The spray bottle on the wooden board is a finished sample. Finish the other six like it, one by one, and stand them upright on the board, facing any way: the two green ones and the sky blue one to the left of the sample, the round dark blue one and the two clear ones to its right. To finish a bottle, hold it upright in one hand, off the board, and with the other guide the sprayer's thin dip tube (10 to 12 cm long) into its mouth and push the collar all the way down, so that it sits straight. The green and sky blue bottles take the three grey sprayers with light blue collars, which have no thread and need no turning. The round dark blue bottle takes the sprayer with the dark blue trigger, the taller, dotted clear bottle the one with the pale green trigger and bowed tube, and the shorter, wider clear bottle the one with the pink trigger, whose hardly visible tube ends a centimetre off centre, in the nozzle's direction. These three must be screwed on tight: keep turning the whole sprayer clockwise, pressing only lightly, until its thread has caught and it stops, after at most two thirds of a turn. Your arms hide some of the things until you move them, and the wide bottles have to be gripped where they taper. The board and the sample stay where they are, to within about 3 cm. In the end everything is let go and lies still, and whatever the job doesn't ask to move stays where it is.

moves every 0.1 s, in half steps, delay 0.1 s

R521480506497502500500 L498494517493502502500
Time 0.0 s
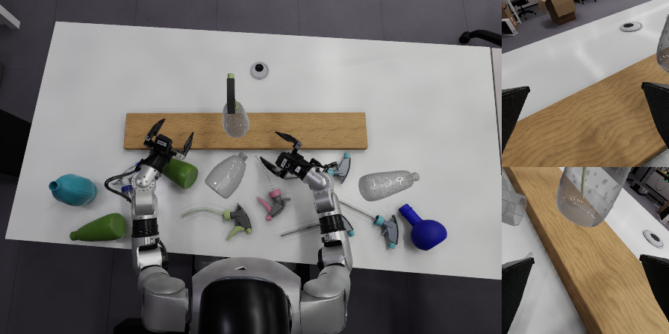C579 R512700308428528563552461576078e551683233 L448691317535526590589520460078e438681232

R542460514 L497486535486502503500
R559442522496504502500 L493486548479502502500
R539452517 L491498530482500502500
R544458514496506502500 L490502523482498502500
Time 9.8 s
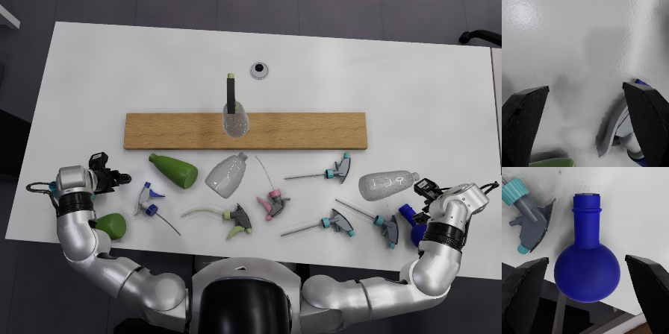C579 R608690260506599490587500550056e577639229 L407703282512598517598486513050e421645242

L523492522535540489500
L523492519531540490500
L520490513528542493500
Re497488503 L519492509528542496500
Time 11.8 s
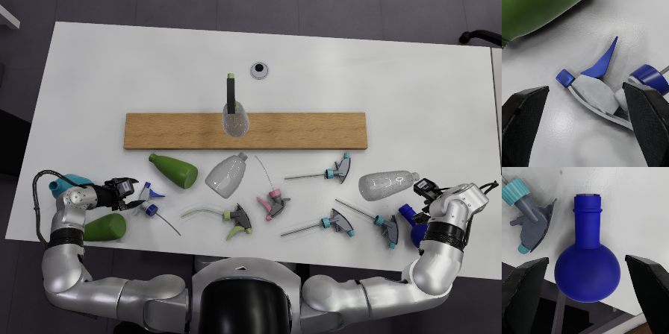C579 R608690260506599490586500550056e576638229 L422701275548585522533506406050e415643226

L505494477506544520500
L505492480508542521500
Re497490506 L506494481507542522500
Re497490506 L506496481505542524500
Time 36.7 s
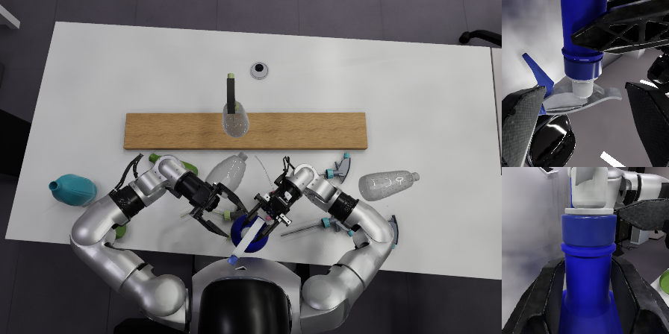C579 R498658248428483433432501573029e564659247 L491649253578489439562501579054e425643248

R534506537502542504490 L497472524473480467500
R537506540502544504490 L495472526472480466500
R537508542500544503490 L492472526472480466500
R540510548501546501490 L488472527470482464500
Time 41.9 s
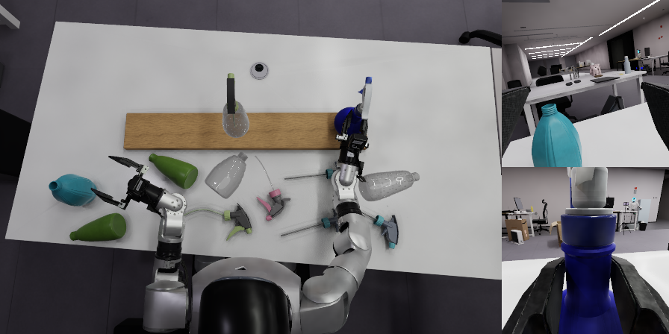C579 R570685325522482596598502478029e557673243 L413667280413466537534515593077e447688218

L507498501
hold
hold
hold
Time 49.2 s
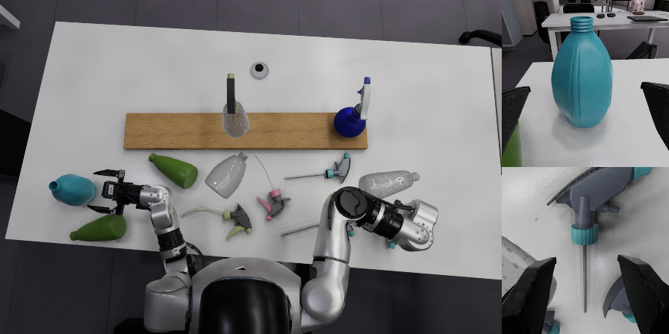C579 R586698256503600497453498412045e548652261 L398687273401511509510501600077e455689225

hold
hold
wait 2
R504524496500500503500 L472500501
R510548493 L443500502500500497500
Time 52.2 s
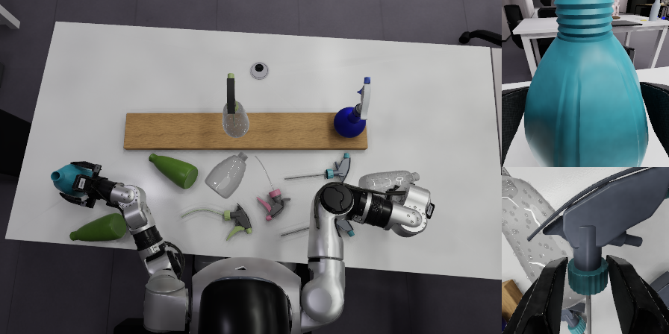C579 R588692269521597507462515409028e541651263 L384684280404509527527499596073e445686226

R512464560520488475490 L536490526506522503490
R512468560522486474490 L541488527506524503490
R510472566524482471490 L546488529506528503490
R507470578528476466490 L556484533506534503490
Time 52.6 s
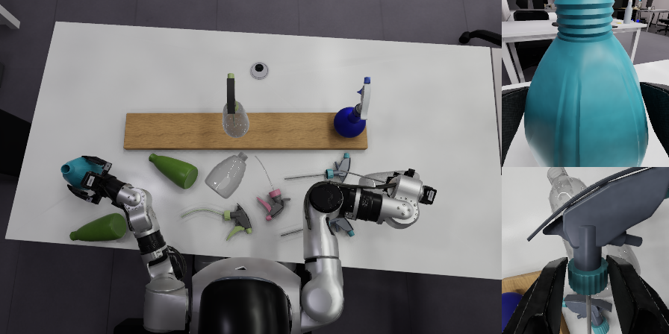C579 R589687279534592520472530409028e537653264 L390682285409507541541498591073e445687223

R507464578531476466490e480522495 L561486535506536503490
R504464575531474469490e484524494 L562484533506536503490
R501468566529474469490 L562484530506536503490
R501470561530474471490 L563484529506536500490
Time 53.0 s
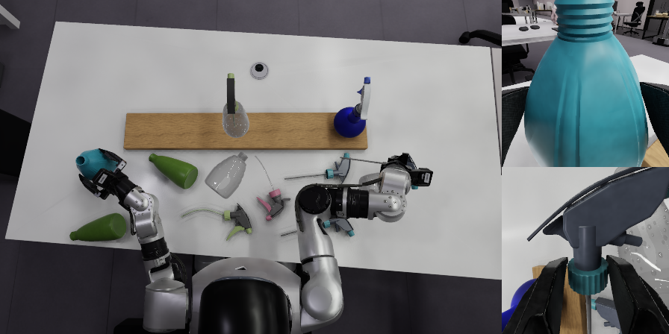C579 R590684290545580540493548412028e534658262 L399680290420504559559497580073e446687220

R494464565533470470490 L563484529504534501490
R491460560531470472490 L565482527504534501490
R487458556531468472490 L565482524506536503490
R483458550533466473490 L564482522506536503490
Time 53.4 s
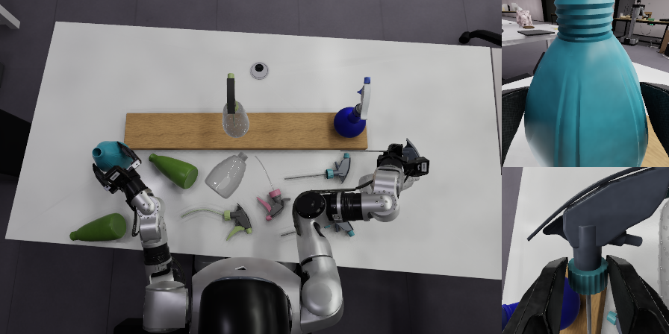C579 R590682299548566558515559421028e534665259 L410678295434502575575496566073e445687217

R479456546532466475490 L566482520504536501490
R475454542533464476490 L567480519504534501490
R473454535532464478490 L567482519504534501490
R469454528530464476490 L567484516504534501490
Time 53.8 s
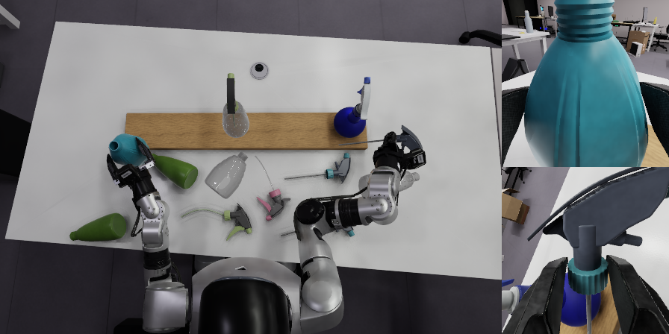C579 R587678305542549576538567436028e536671255 L421676299451500587587496549073e444687215

R464452524530464476490 L568484514504536501490
R460452520532464478490 L568484512503536500490
R458450516530464479490 L570486510503536500490
R454448512530464479490 L570488507503534500490
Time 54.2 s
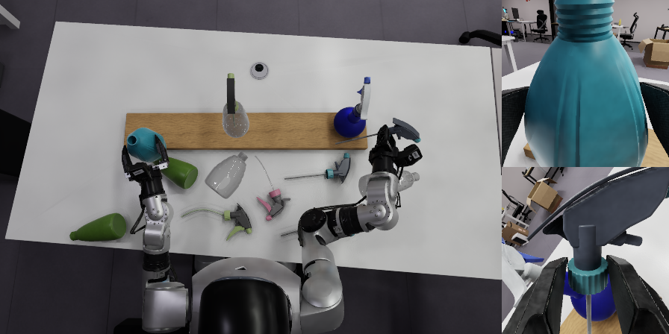C579 R581673309529532590558569457028e540676249 L432673301471498596596496529073e442686214

R452448505529462481490 L570488507501534501490
R448450501529462481490 L571488506501534501490
R446448496526462481490 L571488503501534501490e500500506
R442450495526462481490e533512465 L572486502501536499490
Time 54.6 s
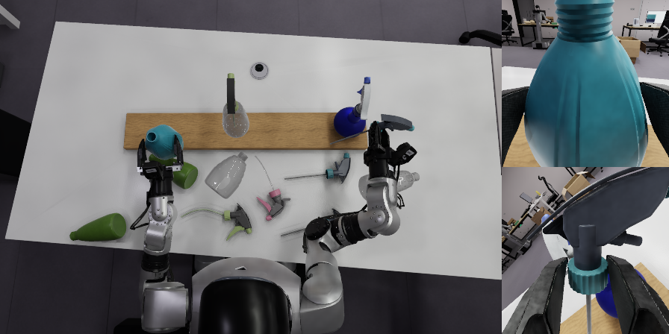C579 R573667310511517598573566481028e543680244 L444672303491498600600497508073e441685215

R442450492526462481490e535508465 L569486502503534500490
R437450491526460483490 L571486500503534500490
R436450490525460485490 L572488499501534499490
R440454485522460485490 L572488496500536500490
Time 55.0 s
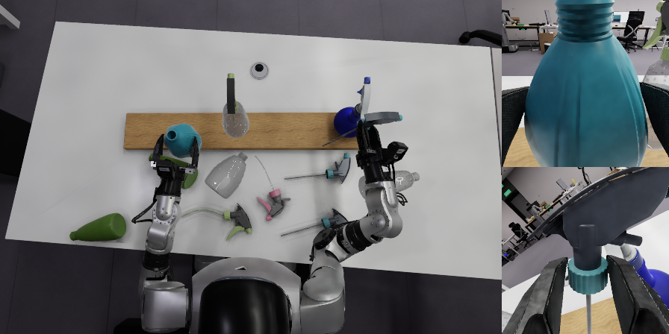C579 R563661309488505599581558507028e549681239 L456670303512497599599498488073e440685216

R440456482522460485490 L572490496500536500490
R440456480522460485490 L572490493500536500490
R440458480521462486490 L572490493500534500490
R441458475519462485490 L568494492500534500490
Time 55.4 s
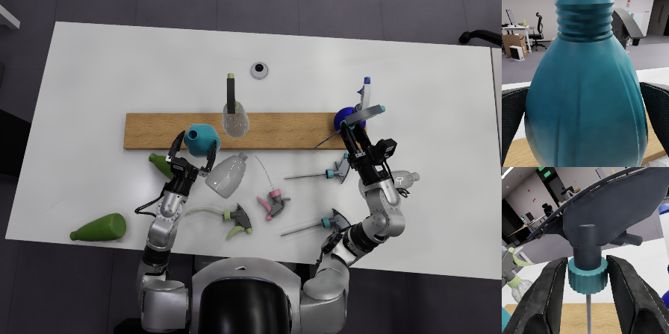C579 R552655307463497593581547534028e553680237 L469668303534497594594499466073e439684220

R442460474519462485490 L569494490500534500490
R442458471521462484490 L566498490499534501490
R442458471521462486490 L566498490499534501490
R444456470522460488490 L566502490497534503490
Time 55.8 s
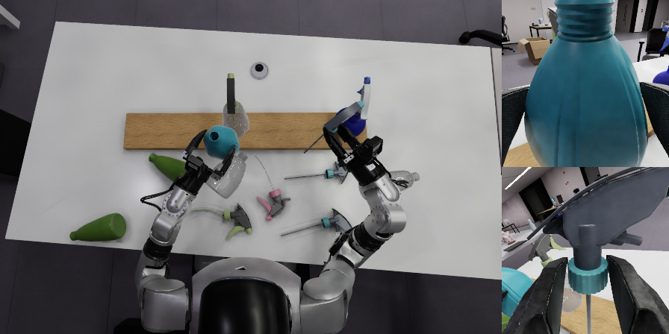C579 R541650304441494581574535557028e557677237 L481667302553498585585500447073e439683224

R445458468522460488490 L566504490496534502490
R446460467522462485490 L563510488494534503490
R446460467522462485490 L560516488493532505490
R469468477515478492490 L538512491496520502490
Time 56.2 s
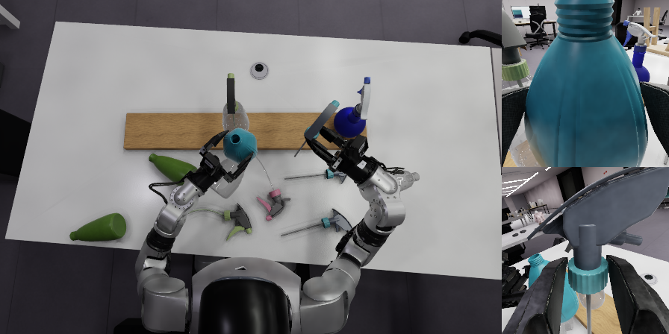C579 R529645299422494562560522577028e560674239 L492668300570502572572501430073e439682230

R477472478514480494490 L532512492496518502490
R477472478514482494490 L529512492496518502490
R474468476517478494490 L532510492497518503490
R487476485513488498490 L520506496497512500490
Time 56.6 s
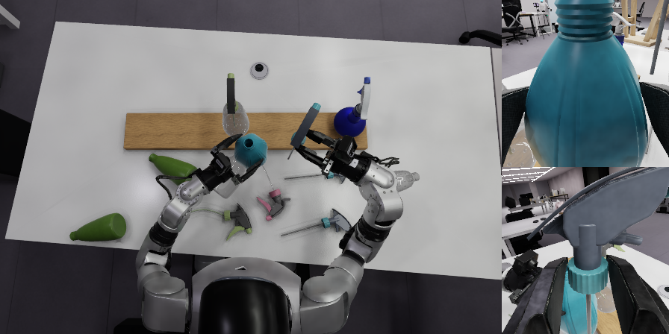C579 R522642295413496549548514587028e561671241 L499671298578506562562501422073e440681233

R492478488513490498490 L515504495497510500490
R494478489511492497490 L513502498497508500490
R495476490511492497490 L514502497499508501490
R498478490510494498490 L513504498499508499490
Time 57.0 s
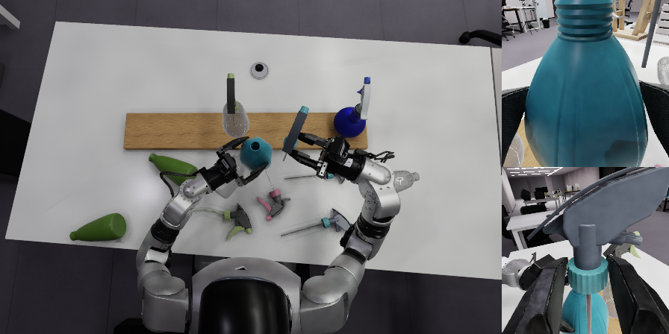C579 R518640293409497540540510591028e561669243 L502673297582510557557501418073e440681234

R500478492511494500490 L513502498499508499490
R498478490511494500490 L510500501500506500490
R498476493511494500490 L511498500500506500490
R503478494510498501490 L507498501
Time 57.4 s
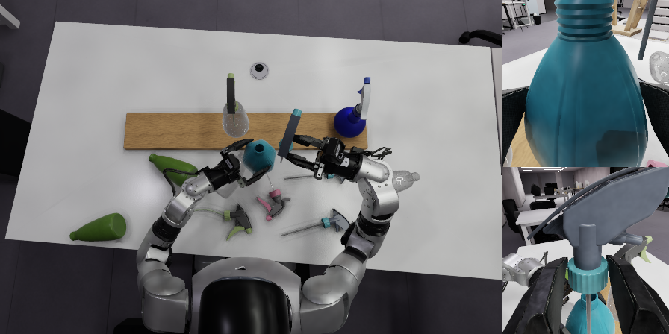C579 R516639291406498534534506594028e562668244 L504675296584512552553500415073e440681235

R507480498509502503490 L503496503
R511482500506504503490 L500492506
R511482500506504503490 L500490506
R510484501506504503490 L500490506
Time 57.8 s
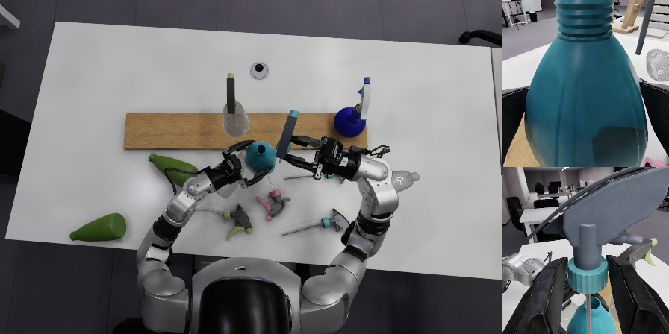C579 R515639291405499532532505595028e562667244 L504676295585513551551499414073e440680236

R511484502507504504490 L499490504
R510484501507504504490 L499490504
R506488500 L497492503
R503494500 L497496503
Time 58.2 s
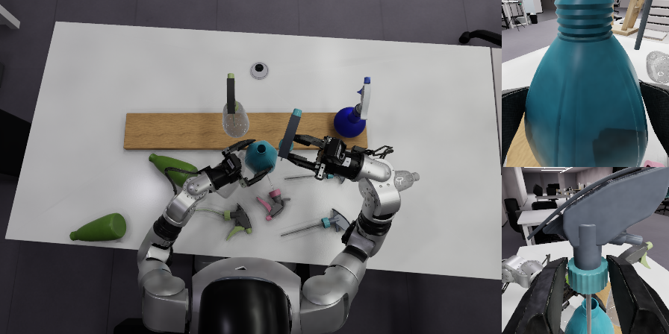C579 R516637291406497533533504594028e562667244 L505675296585512551551499414073e441681236

hold
hold
hold
hold
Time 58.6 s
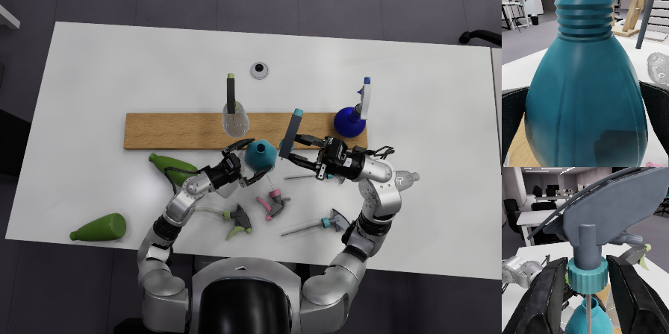C579 R516637291406496533533503594028e562666245 L504675296585511551552500414073e441681236

R489474506497500500490 L500500500
R476448514 L500498500
R472442515493500499490 L499498499501500501490
R460460517490498499490
R447472522490500499490
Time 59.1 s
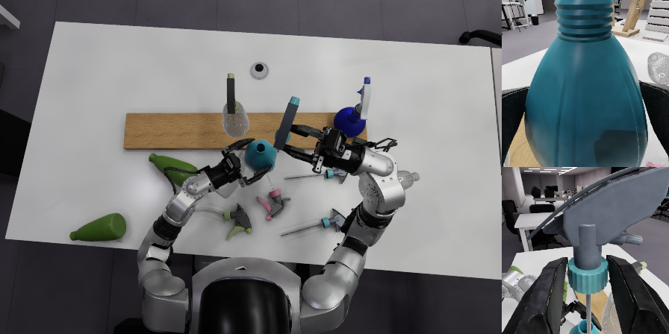C579 R513627293406496534534502594028e559661251 L504675296585511551552500414073e441681236

R448492520493498499490
R458508516
R478528512
R486532506
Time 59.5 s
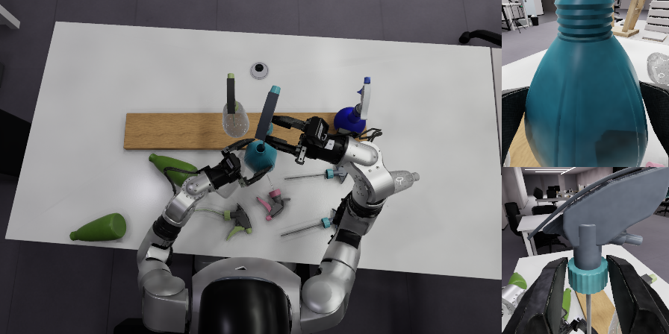C579 R505625295406496533532505594028e555658255 L504675296585511551552500414073e441680236

R494544500500498497490 L497498497500508500490
R495550493501492499490 L497494494500514500490
R494564486501482499490 L495488490501526499490
R492568482503476500490 L497484486500534497490
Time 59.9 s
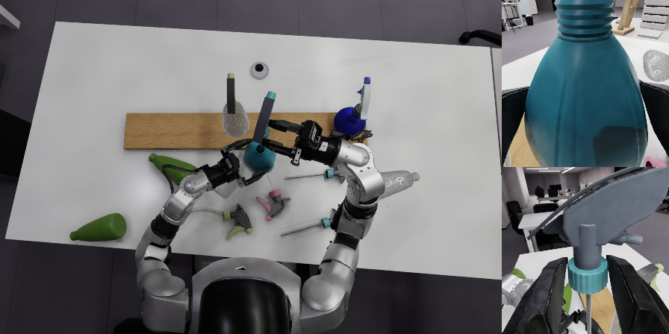C579 R504633296405497531530506595028e555663253 L504674295588512547547501412073e440679237

R492550488503480500490 L497488489500526497490
R494544489503484500490 L497490489497522497490
R494542489501486499490 L498490490497520497490
R495544487500488497490 L495490493499518499490
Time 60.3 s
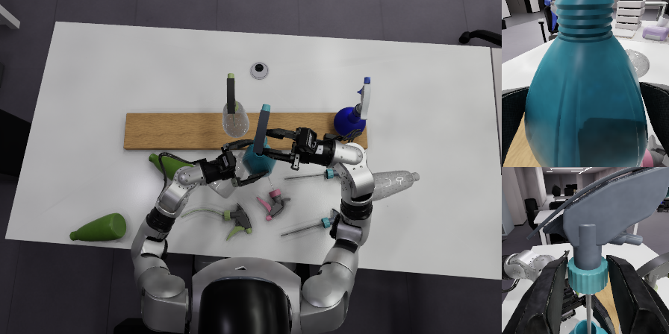C579 R504642294402496520520505598028e556668249 L504672293594511532532501405073e438677240

R494534489501490499490 L497492494500516497490
R495524490500492500490 L496494496500512497490
R495520493500494500490 L497494497500508497490
R498520493 L497494497499506499490
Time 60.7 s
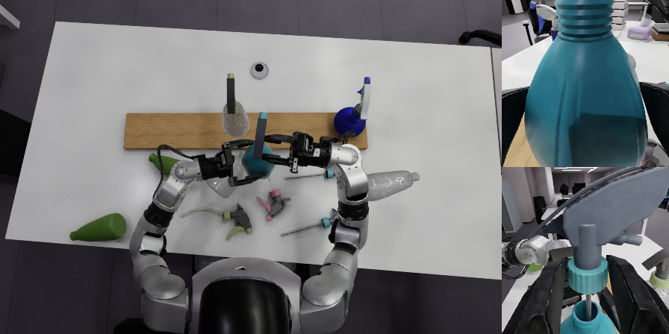C579 R503647292401496515515505599028e555670247 L503671292597511523523501403073e438675242

R498520493500494500490 L499494499499506499490
R498520493500494500490 L499494499499508499490
R497520494500494500490 L499496499499508499490
R497518494 L499494499499506499490
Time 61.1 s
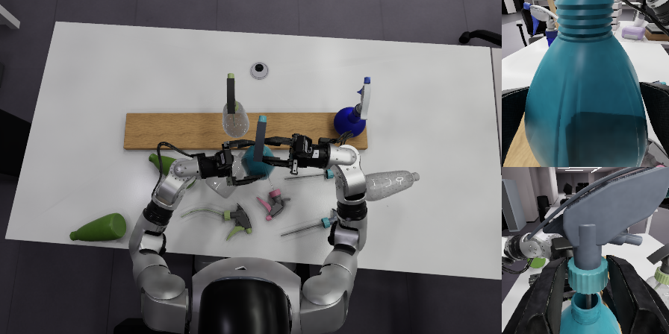C579 R503650292401496513512505599028e555671246 L503671291598511519519501402073e438675243

R498510496 L499496499
R498504496
R497502497
R497504497
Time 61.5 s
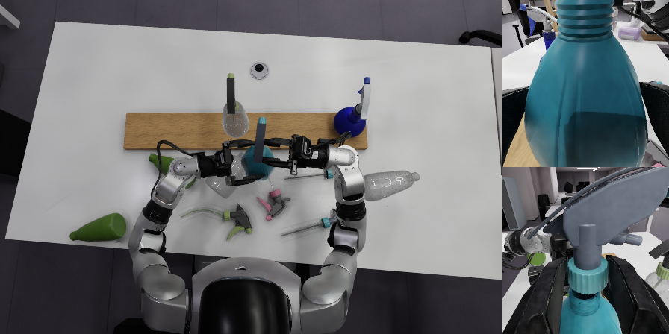C579 R503652292401497512512504599028e555672246 L503670291598511517517501401073e438674243

R497504497
hold
hold
hold
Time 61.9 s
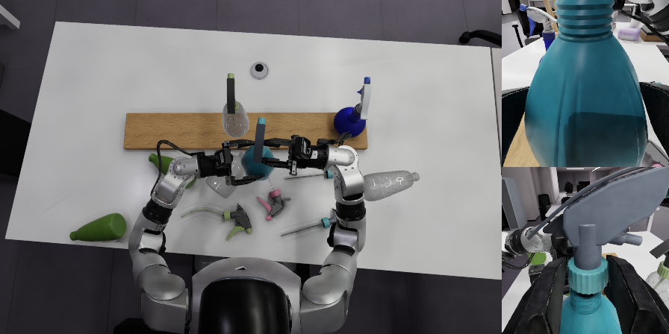C579 R503652292401497512512505599028e555672246 L503670291598511517517500401073e438674243

R500504492515498498490 L499500501501500499490
R498510485532498497490
R498514485542500496490
R500512489545500495490
R498510496531500496490
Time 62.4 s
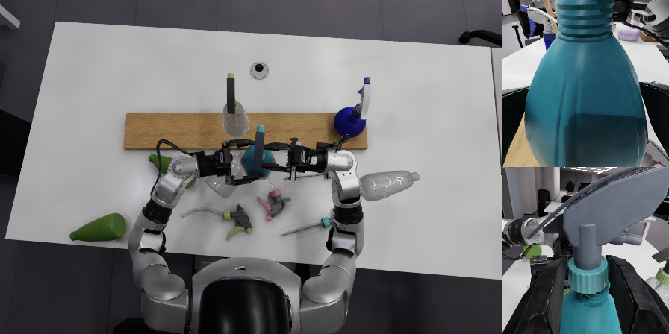C579 R503654289401496511511488599028e555674243 L503670291598510517517500401073e438674243

R497508500515500498490
R493508505
R489506506
R489504506e504494504
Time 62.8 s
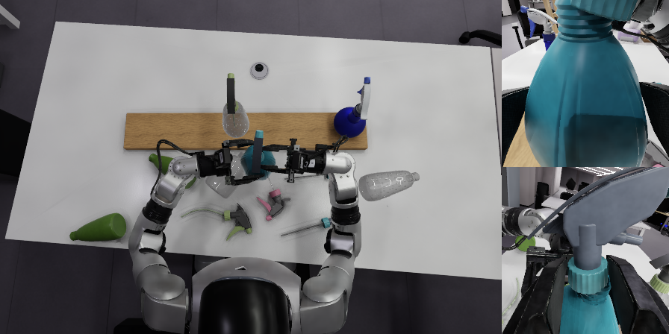C579 R502655289401496510510478597028e554675243 L503670291598510517517500401073e438674243

R490502507e506492505
R500502506
R509500505 L503496497
R514502505 L503496497
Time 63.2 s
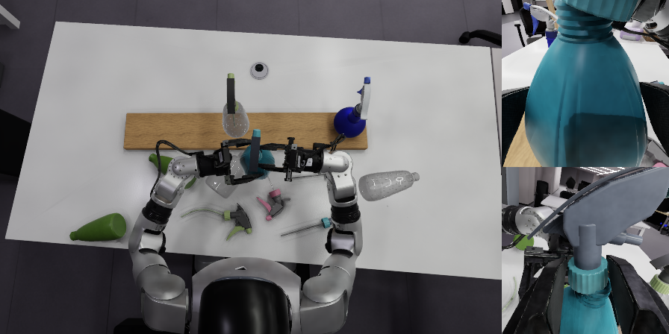C579 R501656290401497510510477597028e554675243 L503671292598511518518500402073e438674243

R520502508 L503496497
R519500506496502499490 L500496500
R516500506494502500490
R507502510486504501490 L497498503
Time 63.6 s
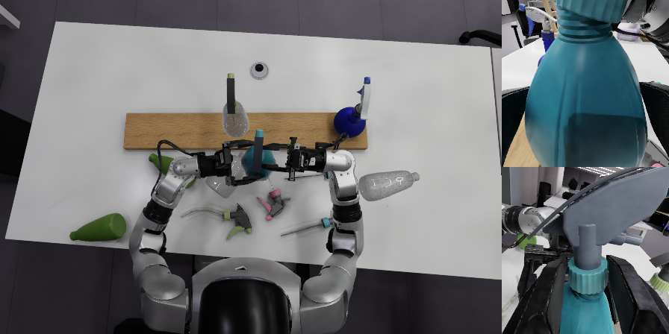C579 R503656290400497508509478597028e555674243 L503671291598510516516500401073e438674243

R499502513480504501490 L497498503
R496504513470504503490 L497498503
R496506507465502503490
R499506504468502503490e511492500
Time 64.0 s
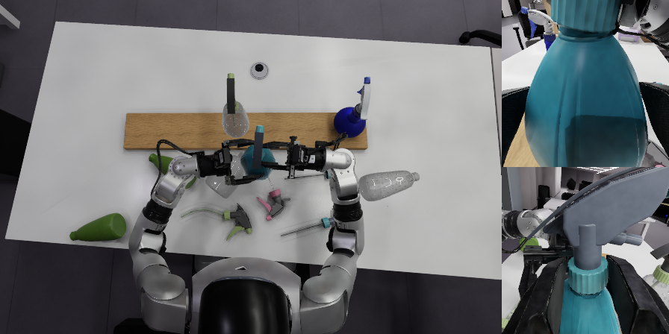C579 R503657291401497510510490599028e555674244 L503670291598509517517501401073e438674243

R500506500473502502490
R499502499485500502490
R499498499492500503490
hold
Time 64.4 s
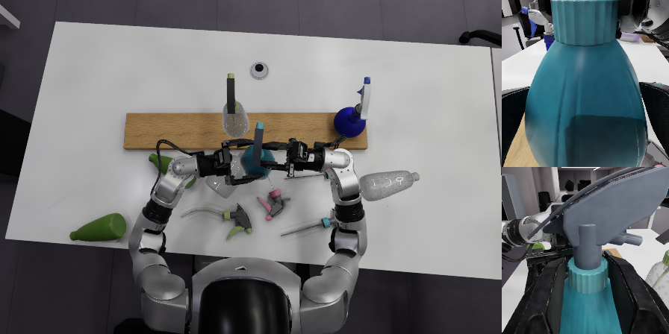C579 R502658291401498511511503599028e556673244 L503670291598510517517501401073e438674243

hold
hold
hold
hold
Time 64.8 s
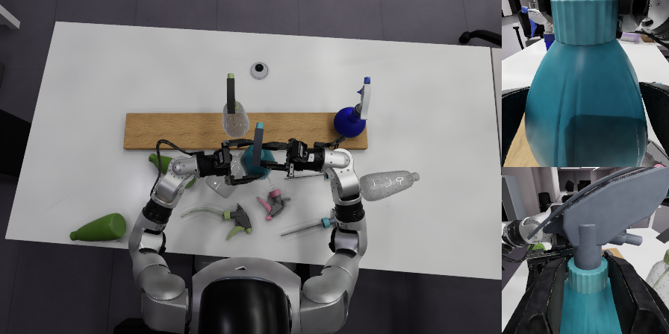C579 R502658291401497511511505599028e556673243 L503670291598510517517501401073e438674243

hold
R501498499500500500523
R501498499500500500523
R500500500500500500519
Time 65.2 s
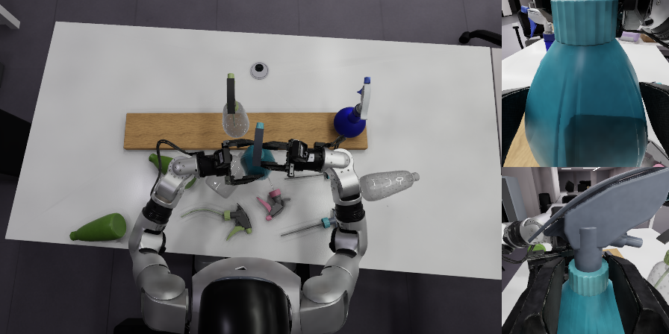C579 R502658291401497511511505599038e556673243 L503670291598510517517500401073e438674243

R501502501
hold
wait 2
R521500501
R541502497
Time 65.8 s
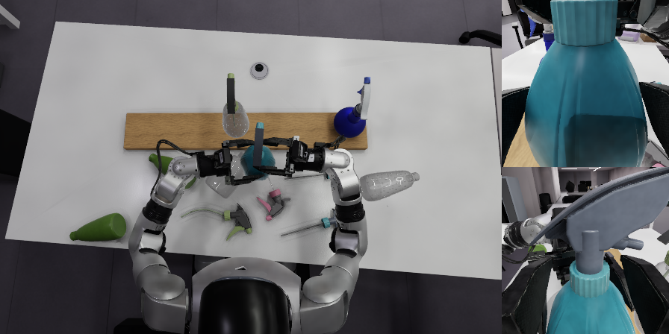C579 R503658291401497511511505599049e557673243 L503670291598510517517500401073e438674243

R554500495503502497500
R551498492503504494500
R535502497505508486500 L475492518501488496490
R520506499503512479500 L450482533501478496490
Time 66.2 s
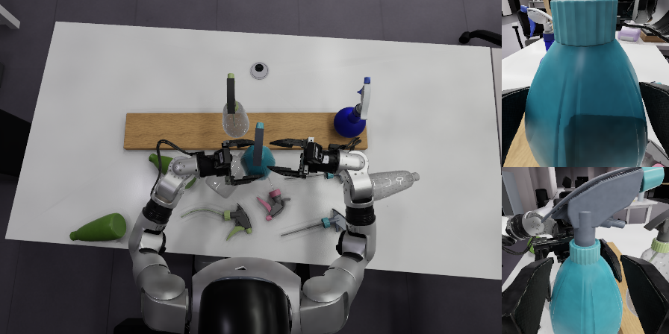C579 R511659291401501514514504599049e560671241 L503670291598510517517500401073e437674243

R510508501505514474500 L434474545503470494490
R507518504503516470500 L428476545504468496490
R506524505503516470500 L425484542501468496490
R505528507503516470500 L428488540501470499490
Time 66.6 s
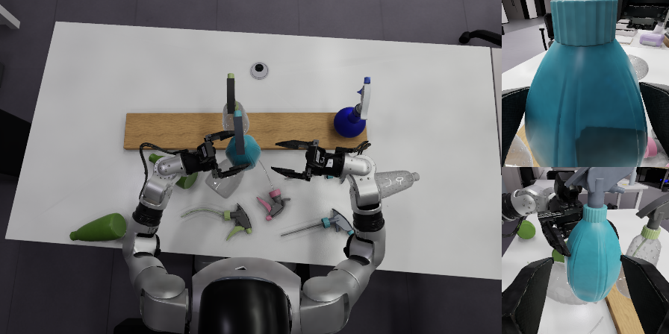C579 R513660290403514521521499598049e564669239 L492668298594508533533501406073e434674240

R506534508503514470500 L426492538501468499490
R509538508503512467500 L421500538499466499490
R509538508503512470500 L425504534499468499490
R513540507503510467495 L425506534501468499490
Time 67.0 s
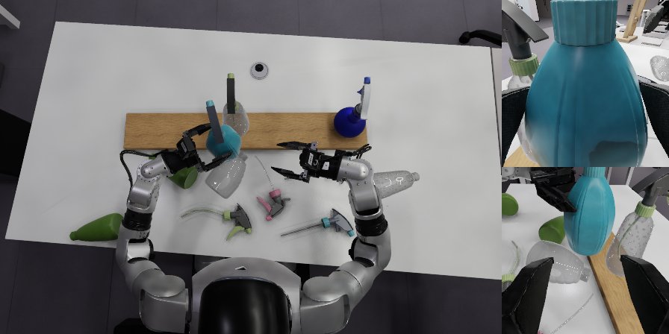C579 R514665291409530529528493596049e566667238 L480668303586507550550500413073e431673237

R516542506504510466500 L421508536503466500490
R517538508503508467500 L426508532501468501490
R520538508504508466500 L425510531500466503490
R524542509504506463500 L421512533500464503490
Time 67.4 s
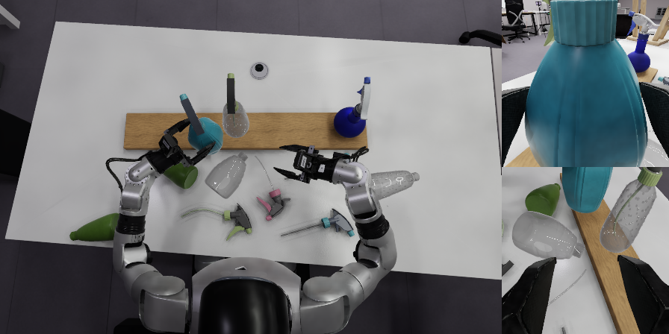C579 R516671292418546533530486594045e568665237 L468669308576506564565499424073e430674234

R524538506504506469500 L427512528500468503490
R527538506506504467500 L425510528503466503490
R533540506506504464500 L419512526500464503490
R531536504503504467500 L427510523500468503490
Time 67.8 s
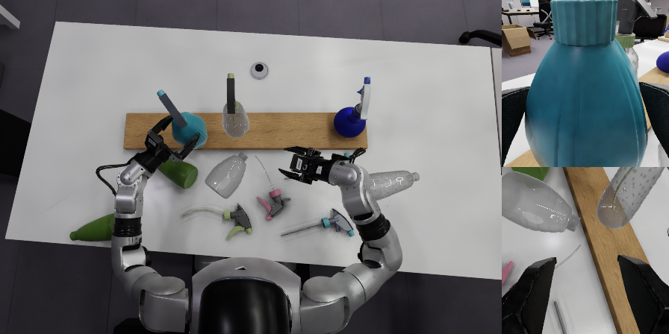C579 R520678292428560536528478593045e569662237 L457671313563506578578499437073e429674232

R535536503504502466500 L429512521500468503490
R541538503504502463500 L420512524500464503490
R538532503503502467500 L430512520501468501490
R540532501503500467500 L427512517501468501490
